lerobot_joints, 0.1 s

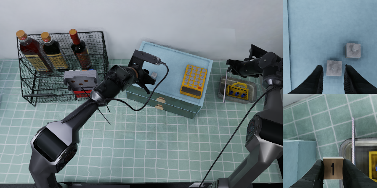R joints -22 115 -100 21 59 -10, 481 -400 163, 42 17 -89, -25 -92 -30, 19. L joints -38 111 -100 3 43 -13, 428 -13 217, 53 -32 -79, -45 -89 6, 19. Camera -1 1 937, 43 -1 -90, 0 -100 1
{"right_j1.pos": -21.8, "right_j2.pos": 114.8, "right_j3.pos": -99.8, "right_j4.pos": 21.0, "right_j5.pos": 58.5, "right_j6.pos": -9.6, "right_grip.pos": 19, "left_j1.pos": -37.9, "left_j2.pos": 110.8, "left_j3.pos": -99.6, "left_j4.pos": 2.9, "left_j5.pos": 43.3, "left_j6.pos": -13.3, "left_grip.pos": 19}

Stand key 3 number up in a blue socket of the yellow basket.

{"right_j1.pos": -23.5, "right_j2.pos": 116.5, "right_j3.pos": -100.7, "right_j4.pos": 16.1, "right_j5.pos": 60.5, "right_j6.pos": -10.8, "right_grip.pos": 8, "left_j1.pos": -38.8, "left_j2.pos": 110.5, "left_j3.pos": -98.4, "left_j4.pos": 5.5, "left_j5.pos": 41.2, "left_j6.pos": -12.6, "left_grip.pos": 20}
